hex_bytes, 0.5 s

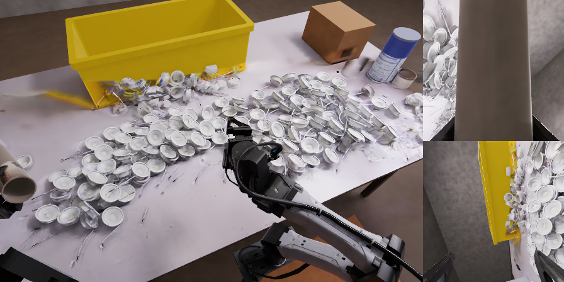R 53 559 457, -20 19 96, -5 98 -20, 92. L -526 589 325, 16 21 96, -29 -92 25, 70. Camera 874, 0 79 61, 100 0 0

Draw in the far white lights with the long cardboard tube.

7FF80A8038008008000007C28767DB82A7FE880B06
